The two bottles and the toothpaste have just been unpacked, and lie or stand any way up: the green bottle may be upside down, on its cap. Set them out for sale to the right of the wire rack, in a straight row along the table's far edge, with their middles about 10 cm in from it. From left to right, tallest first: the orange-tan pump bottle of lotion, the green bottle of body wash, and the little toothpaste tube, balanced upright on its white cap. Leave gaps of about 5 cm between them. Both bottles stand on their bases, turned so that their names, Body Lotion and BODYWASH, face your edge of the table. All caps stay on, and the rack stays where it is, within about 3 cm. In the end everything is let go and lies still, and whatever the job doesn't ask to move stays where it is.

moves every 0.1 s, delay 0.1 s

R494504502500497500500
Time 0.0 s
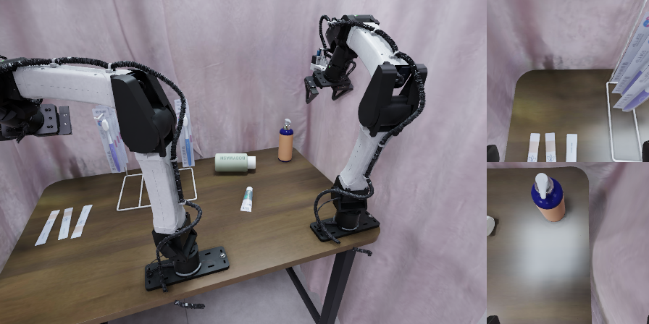C530 R565564465488587547595496531094 L376566406473556579596505529094

R488508503500493500500
R479513506501488501500
R472514508502484502500
R464516511503480503500
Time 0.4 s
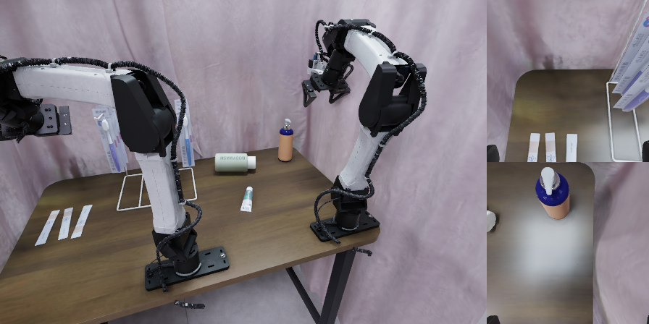C530 R562568466486588545593496536094 L376566406473556579596505529094

R459517513503477503500
R466512511503481503500
R465514511503480504500
R463515511504479504500
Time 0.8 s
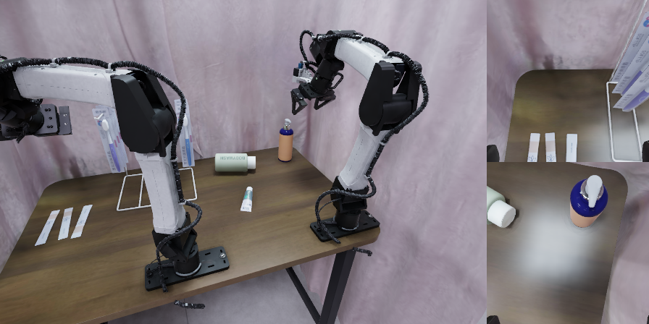C530 R552574468478588541585497552094 L376566406473556579596505529094

R465513509503481504500
R463516510503480504500
R461517510503479505500
R464515508503480505500
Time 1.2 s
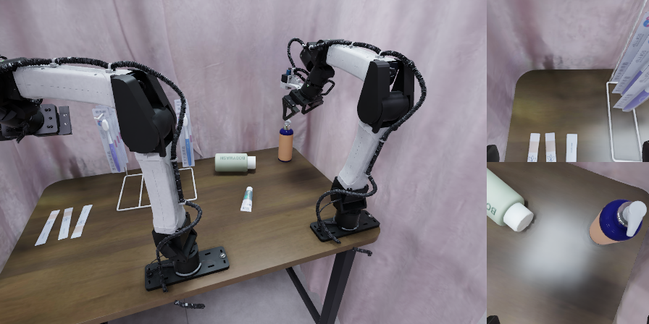C530 R543580471469588537575498566094 L376566406473556579596505529094

R462517508503479505500
R460517508504478505500
R463515506503480505500
R462518506503479505500
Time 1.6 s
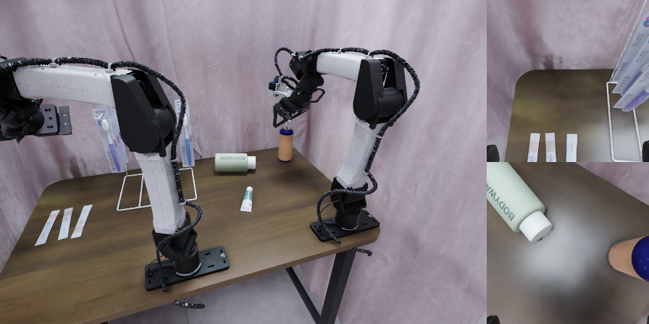C530 R534587473461587532562499579094 L376566406473556579596505529094

R460519507504478505500
R463518505503480505500
R462520505503479506500
R461521506503478506500
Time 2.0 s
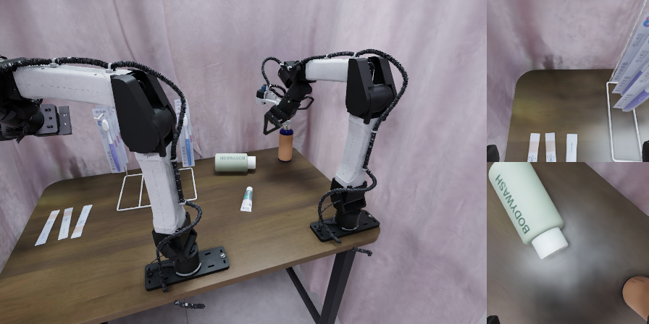C530 R524594475455586525547499588094 L376566406473556579596505529094

R464519505503480506500
R462521504503478506500
R463519504503479506500
R466516503503481506500
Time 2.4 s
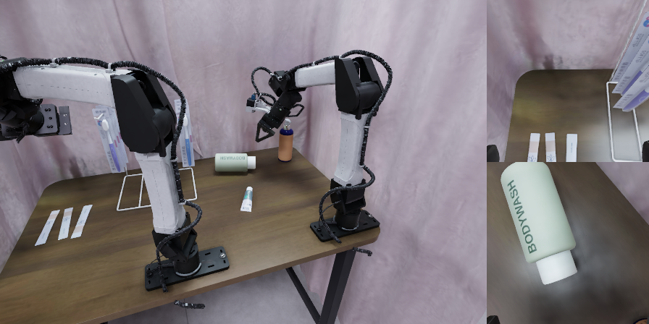C530 R515602478449584518531498595094 L376566406473556579596505529094

R470514502502483506500
R473508502502486506500
R475506502502488506500
R477504502501489505500
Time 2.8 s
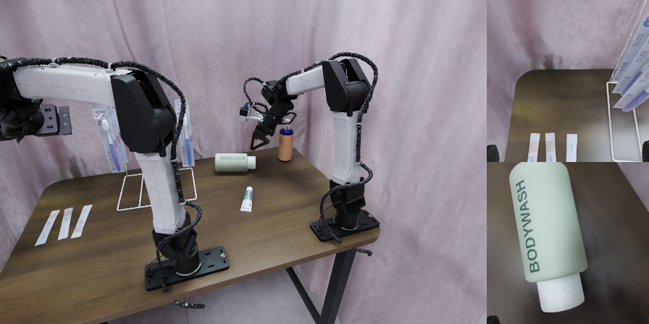C530 R509610478447584510518499598094 L376566406473556579596505529094

R480499501501491505500
R483498501501493505500
R484498499500494504500
R485500499499494504500
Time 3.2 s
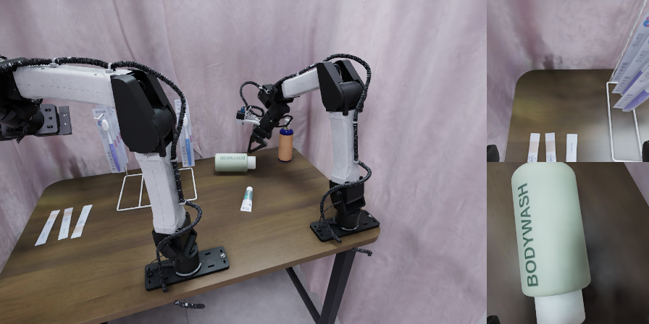C530 R506613478446583508513499599094 L376566406473556579596505529094

R485502498498494503500
R485502498498495503500
R486500498499495503500
R487497498499495504500
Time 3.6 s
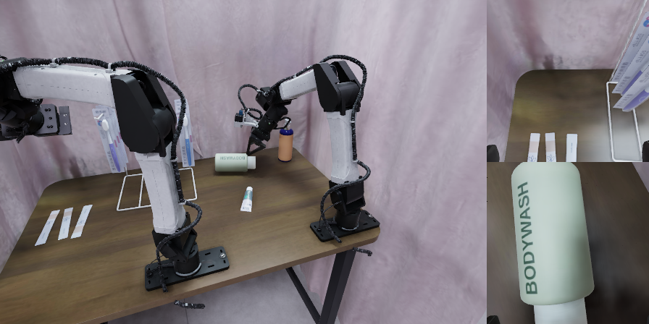C530 R504615478446584505511501599094 L376566406473556579596505529094

R488495499500496504500
R489494500500496504500
R489494500500497504500
R490494499500497504500
R490494499499497504500
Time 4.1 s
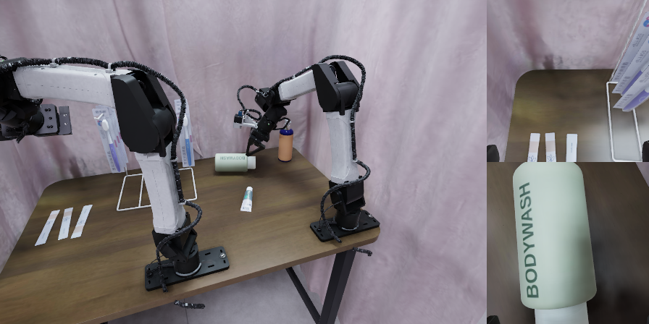C530 R504616478446584505510501599094 L376566406473556579596505529094

R490495498499497504500
R490495498499497504500
R490495498499497504500
R490495498499497504500
R490495498499497504500
R491495499499497503500
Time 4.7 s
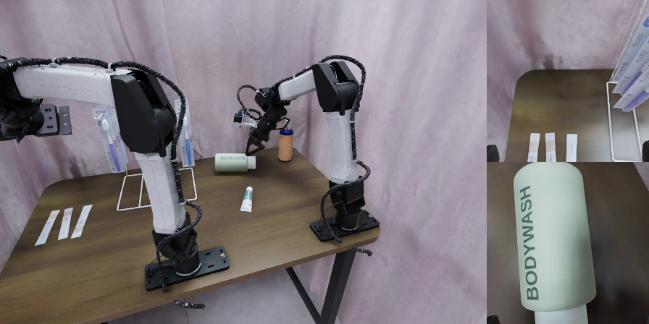C530 R503615478445583505510501600094 L376566406473556579596505529094

R494496499500498502500
R497498499
hold
hold
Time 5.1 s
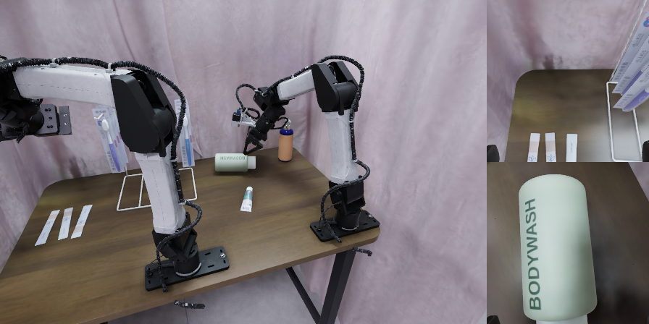C530 R501615478443582504508501600094 L376566406473556579596505529094

hold
R499504498499499499500
R497509496498498499500
R495515495496498498500
R494519495496498497500
R493521495495498497500
R492521496496498497500
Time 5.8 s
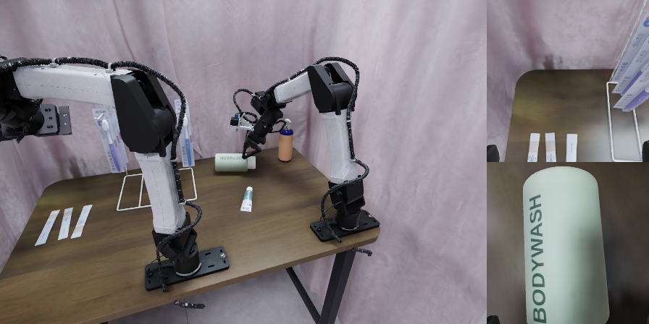C530 R500619476445583499506505600094 L376566406473556579596505529094

R492520497496498497500
R493518498496498497500
R495514499497499498500
R497511499
